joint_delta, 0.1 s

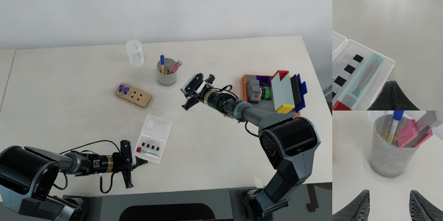R joints 18 110 -51 -42 -22 15, 430 -104 98, 66 49 -57, 69 -70 20, 44. L joints -18 103 -12 62 -49 -9, 151 76 47, 11 -77 -63, -99 -13 0, 0. Camera 10 -5 860, 39 -1 -92, -5 -100 -1

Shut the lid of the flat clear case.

R530520503424446559499
